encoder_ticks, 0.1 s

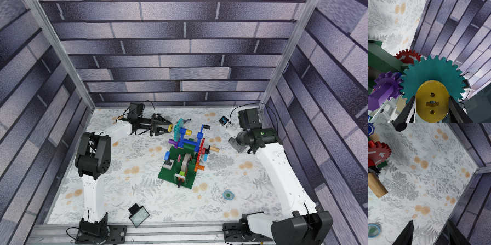R joints 9 73 76 -60 7 -38, 316 -276 257, 55 -3 -83, 58 -71 41, 46. L joints -13 124 91 -7 80 -76, 433 32 193, -11 -99 -12, 42 -15 90, 43. Camera -115 -36 903, 63 -1 -78, -2 -100 0
2151,2877,2912,1368,2123,1618,46,1898,3462,3082,1971,2960,1188,43

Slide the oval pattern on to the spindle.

2151,2877,2912,1368,2123,1618,47,1898,3459,3083,1969,2960,1189,0
